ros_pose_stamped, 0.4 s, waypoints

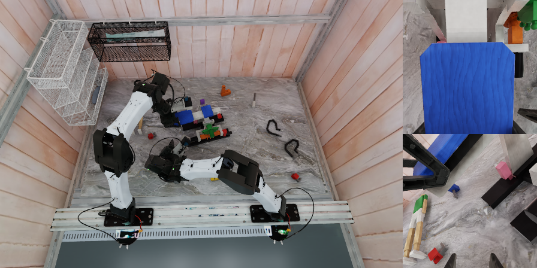R 296 112 97, 94 -3 -35, -24 -79 -56, 30. L 382 100 161, 8 -41 -91, -98 -21 1, 66. Camera -148 -5 966, 49 0 -87, -2 -100 -1
right_pose: {position: {x: 0.2964, y: 0.1120, z: 0.0972}, orientation: {x: -0.775, y: 0.275, z: -0.543, w: 0.170}}
right_gripper: {position: 0.0304}
left_pose: {position: {x: 0.3822, y: 0.1000, z: 0.1606}, orientation: {x: 0.761, y: -0.613, z: 0.163, w: 0.137}}
left_gripper: {position: 0.0657}

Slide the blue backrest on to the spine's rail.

right_pose: {position: {x: 0.2971, y: 0.1112, z: 0.0976}, orientation: {x: -0.774, y: 0.275, z: -0.545, w: 0.169}}
right_gripper: {position: 0.0302}
left_pose: {position: {x: 0.3822, y: 0.0962, z: 0.1614}, orientation: {x: 0.769, y: -0.605, z: 0.159, w: 0.130}}
left_gripper: {position: 0.0242}
